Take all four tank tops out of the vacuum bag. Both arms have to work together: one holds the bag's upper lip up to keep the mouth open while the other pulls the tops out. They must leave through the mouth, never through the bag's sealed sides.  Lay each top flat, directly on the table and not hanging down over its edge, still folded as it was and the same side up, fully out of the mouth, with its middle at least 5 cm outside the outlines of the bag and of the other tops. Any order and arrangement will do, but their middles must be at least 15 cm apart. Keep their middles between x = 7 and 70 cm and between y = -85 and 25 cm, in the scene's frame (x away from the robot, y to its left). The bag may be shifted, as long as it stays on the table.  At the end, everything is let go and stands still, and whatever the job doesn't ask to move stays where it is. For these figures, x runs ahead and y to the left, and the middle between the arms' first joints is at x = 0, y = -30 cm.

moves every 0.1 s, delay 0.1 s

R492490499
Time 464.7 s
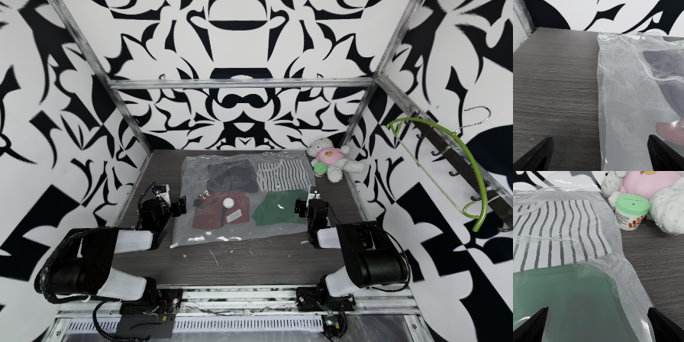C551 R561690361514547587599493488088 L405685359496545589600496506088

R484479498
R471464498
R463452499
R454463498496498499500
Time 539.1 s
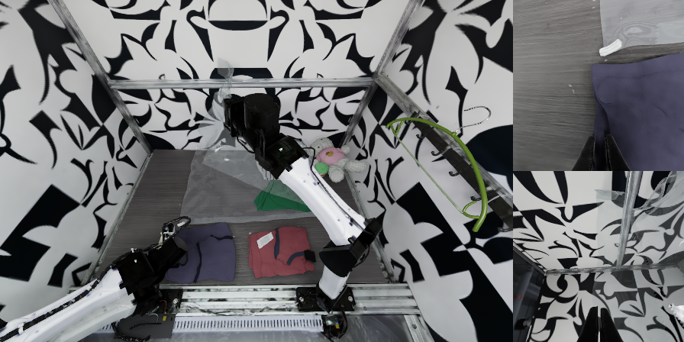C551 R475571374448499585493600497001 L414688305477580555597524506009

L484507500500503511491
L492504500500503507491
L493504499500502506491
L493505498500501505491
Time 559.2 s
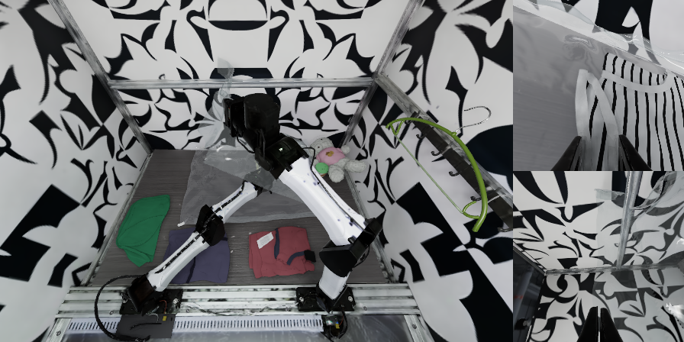C551 R475571374448499585493600497001 L510691406503556583593467519034

L496517500496501501500
L496518499497501501500
L496520499497501501500
L495520499497500502500
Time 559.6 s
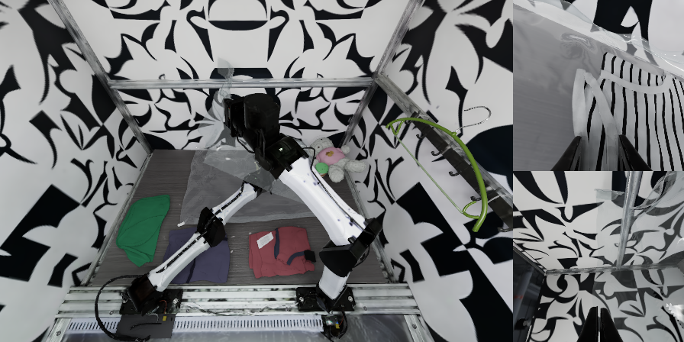C551 R475571374448499585493600497001 L511693407504556583592466518034

L495514499497500502500
L496508499
L496508499497500501466
L496508500497500501466
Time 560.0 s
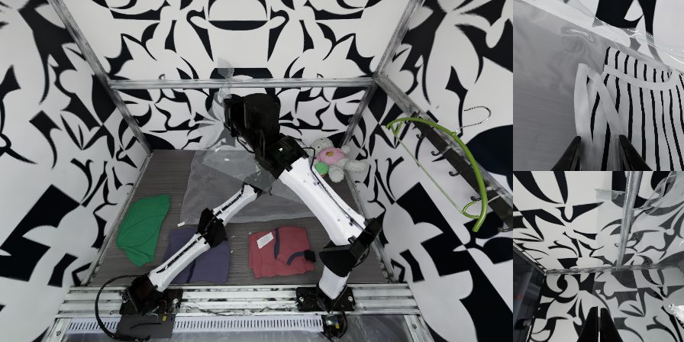C551 R475571374448499585493600497001 L510695407504556583592466519025

L495510499497501502484
L495514497496501503486
L496512498496501503486
L496512498496501503486
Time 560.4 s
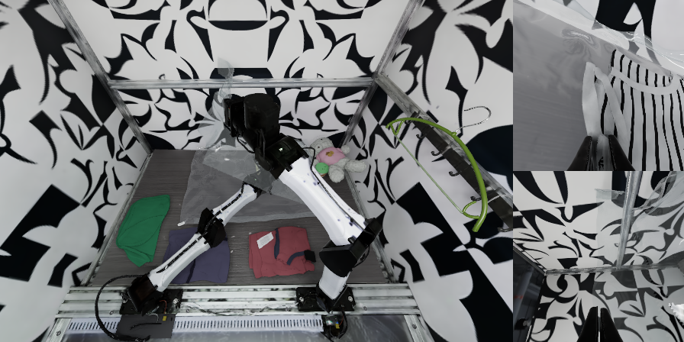C551 R475571374448499585493600497001 L510695407504555583592465519014

L496512497496501503490
L496511497497501503490
L496511497497501503490
L497509498497501502490
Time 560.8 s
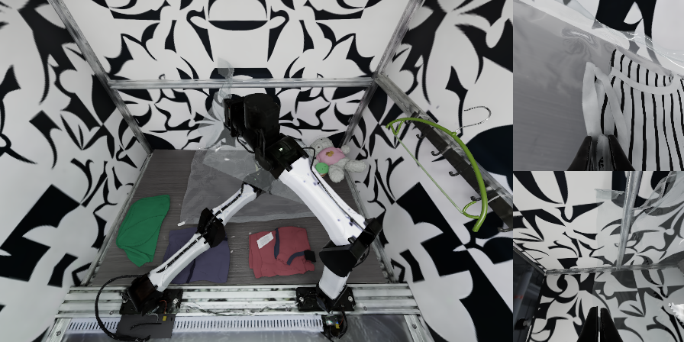C551 R475571374448499585493600497001 L510695408505556583592464519014

L497509497498501502490
L497509497498500502490
L497509497498500502490
L497509497498500502490
L498508497498500502490
L498508497
L498508498
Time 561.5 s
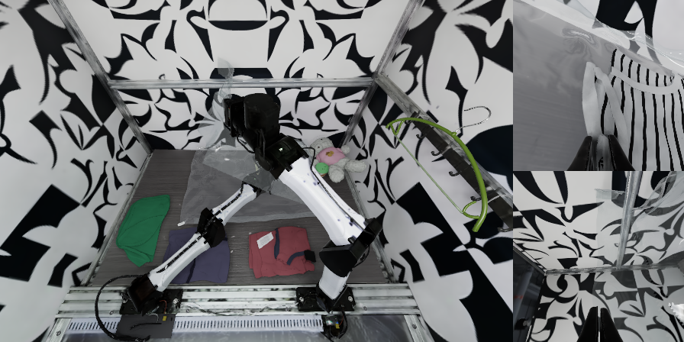C551 R475571374448499585493600497001 L510695408505556583592464519014

L498508498
L498507498
L498507498
L498507498
L498507498
L499506499
L498505500
L498503502
L496500504
L494497505
L491494506
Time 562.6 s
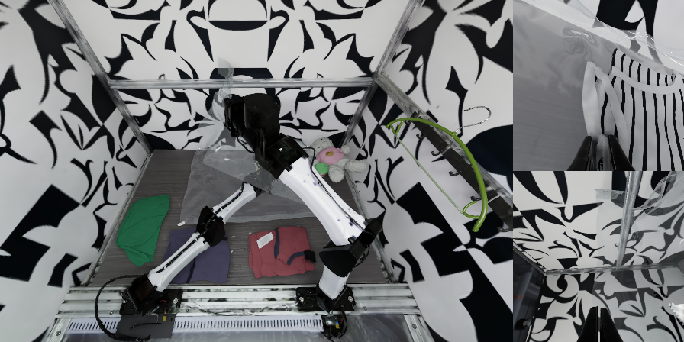C551 R475571374448499585493600497001 L510695408504557582592465519014

L488491506
L483487505
L480485503
L479483499
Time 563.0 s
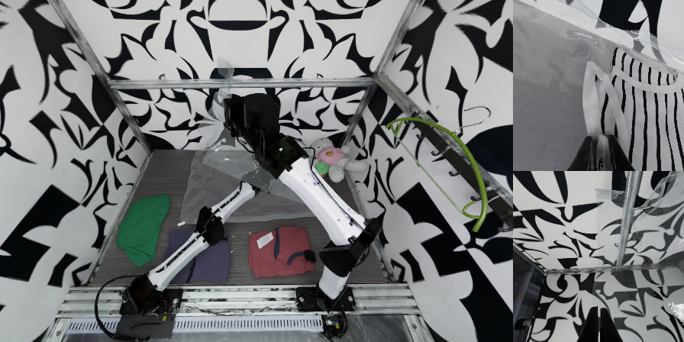C551 R475571374448499585493600497001 L508695408504559581592467519014

L479482496
L478480493504500499490
L476479491504500498490
L474478490505501498490
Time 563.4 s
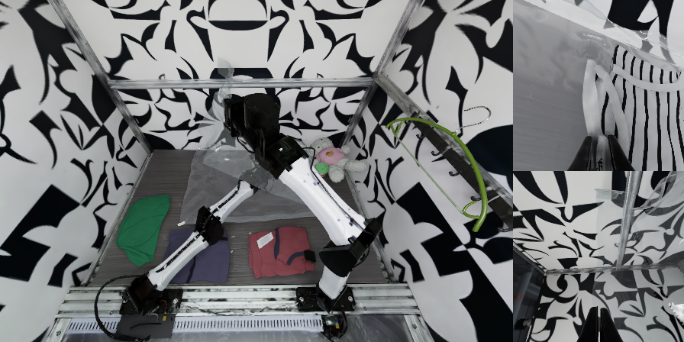C551 R475571374448499585493600497001 L505695408502561579593469521014

L474478490506501498490
L475478490506501498490
L475478490506501498490
L475478490506501498490
L475478490506501498490
L475478490506501498490
L475477490506501498490
L475478490506501498490
L475478490506501498490
L475478490506501498490
L492472504501498500490
L491464506
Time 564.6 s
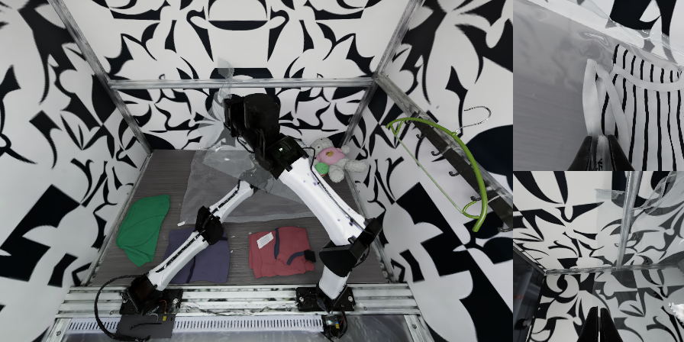C551 R475571374448499585493600497001 L504695408501562579593470522014

L489458508
L492448512505498495491
L492448511505497494491
L491446507504498495491
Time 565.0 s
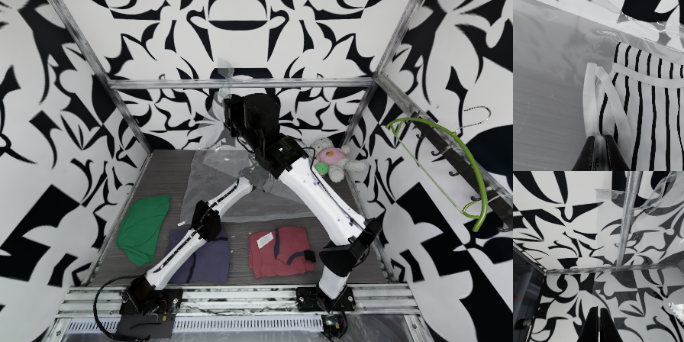C551 R475571374448499585493600497001 L500695407496567574595479524009

L487445502502498497491
L485444498500498498491
L482445497500498498491
L482446497501498498491
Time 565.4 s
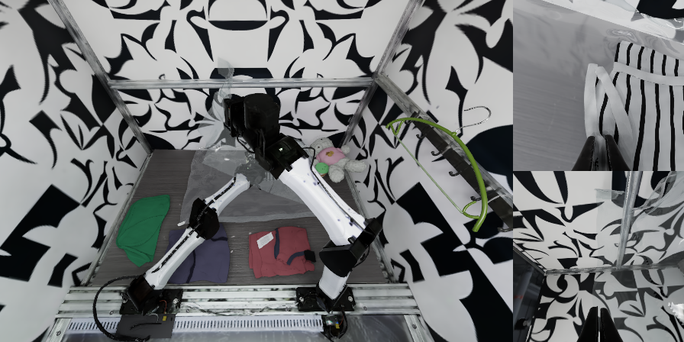C551 R475571374448499585493600497001 L494693405491572569596487526009

L489448501504499496491
L491449505507499494491
L493450508509499491491
L494450512511499490491
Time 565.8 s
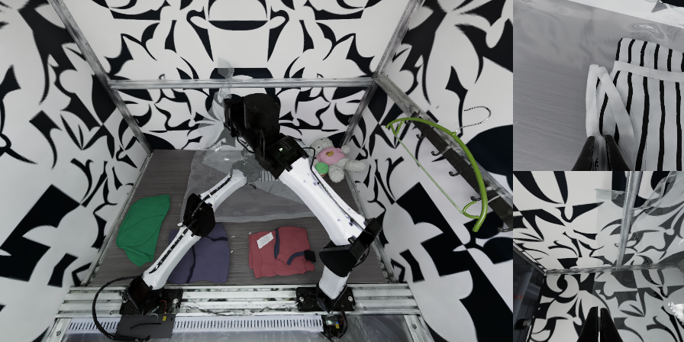C551 R475571374448499585493600497001 L487691401486577563596496527009

L500451515513499488491
L503451517514499488491
L504450517514499487491
L504449517514500487491
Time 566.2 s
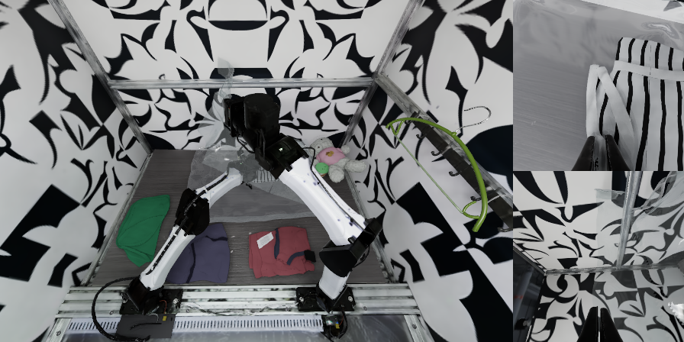C551 R475571374448499585493600497001 L483691401485577562596497528009

L502448516514499487491
L501448516515499488491
L503448517515499488491
L507448517515499488491
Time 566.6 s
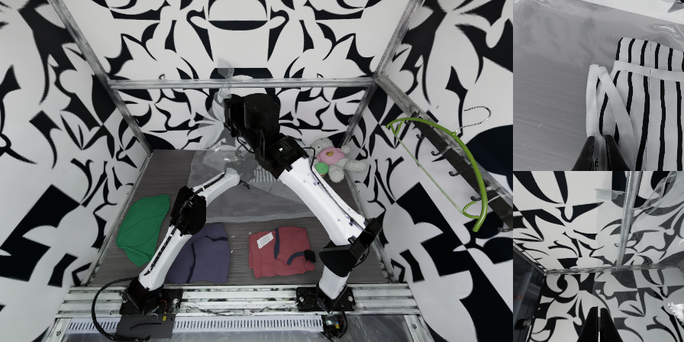C551 R475571374448499585493600497001 L480691400486577562596496527009

L509448517514499488491
L510447517514499488491
L510447516514499488491
L510447517514499488491
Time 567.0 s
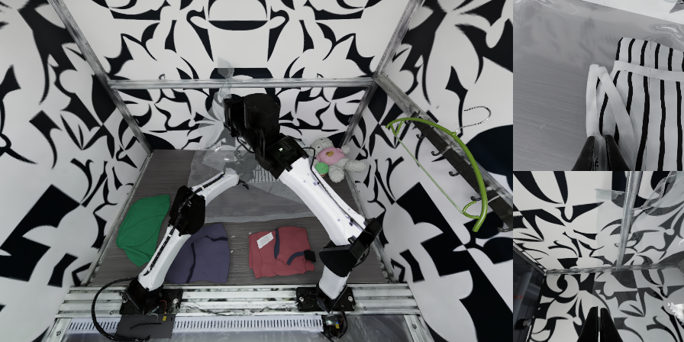C551 R475571374448499585493600497001 L479691401486577562596495527009

L510449515514499489491
L511451515514499490491
L511457514513499491491
L510468513511499493491
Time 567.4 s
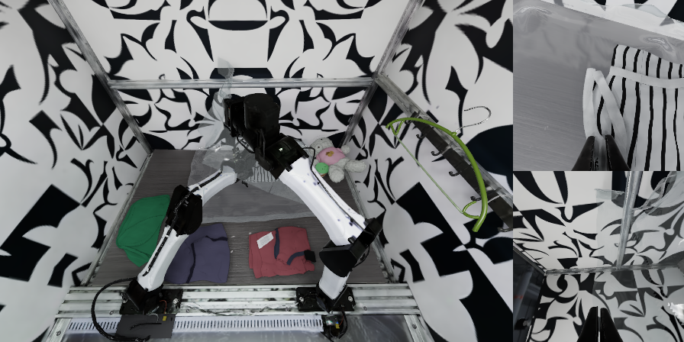C551 R475571374448499585493600497001 L480685402490575565596490527009

L508483510508499496491
L505494506505499498491
L503497504
L501499502
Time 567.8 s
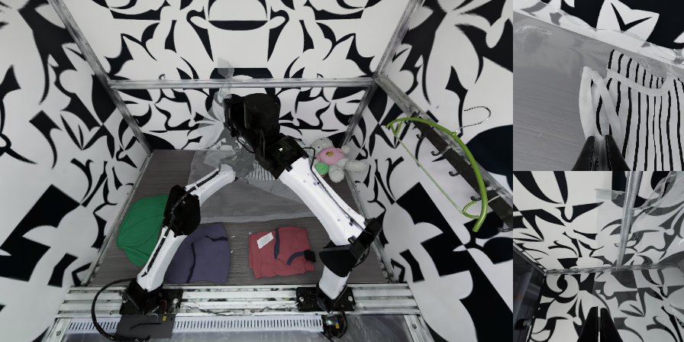C551 R475571374448499585493600497001 L481679404493571570595483527009

hold
L499502500
L498502500
L499502500
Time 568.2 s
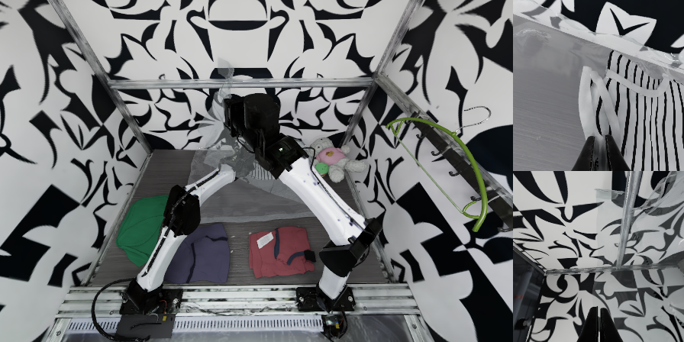C551 R475571374448499585493600497001 L481678405493570571595482527009

L499502500
L500503500
L500503500
L500503499
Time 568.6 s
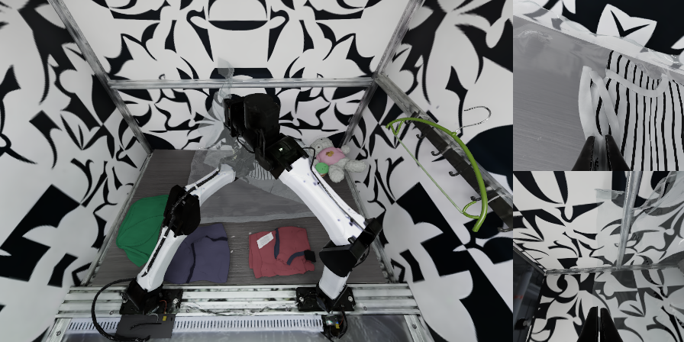C551 R475571374448499585493600497001 L481678405492569572594482527009

L500504499
L499505499
L499505499
L499505499
L487506498499501500491
L475506498500501499491
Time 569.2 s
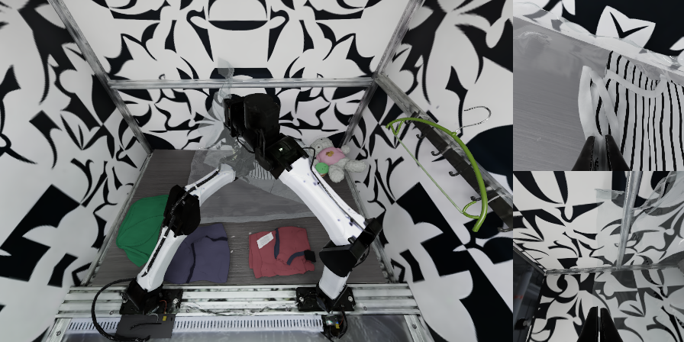C551 R475571374448499585493600497001 L481678405492569572594482527009

L456505495502502497491
L443488501506502493491
L438473507511503489491
L442465513515504488491
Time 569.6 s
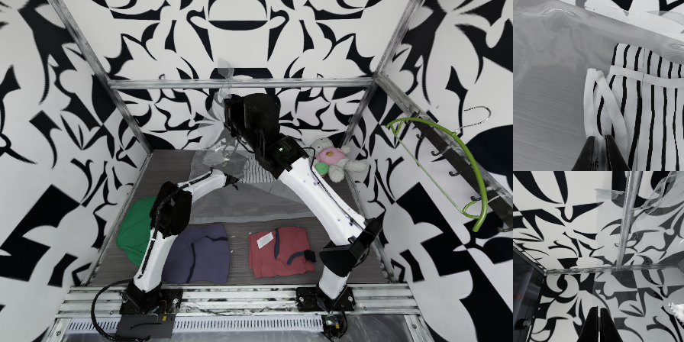C551 R475571374448499585493600497001 L465688400489574567594487530009

L446470509515506488491
L450478504514508489491
L450481496512502492491
L450479492511495494491
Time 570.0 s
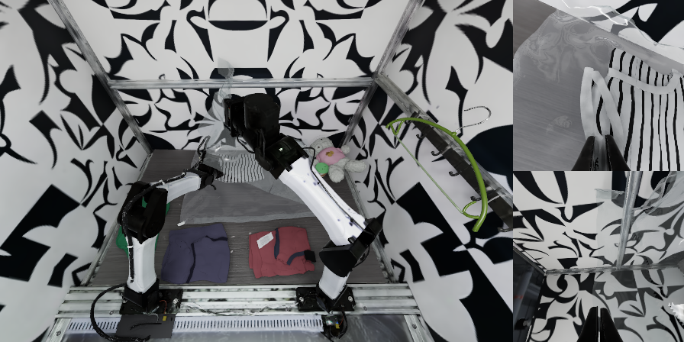C551 R475571374448499585493600497001 L442685400493569572592477531009

L451476487510487496491
L449475481509481497491
L445478477508475498491
L441482474507471499491
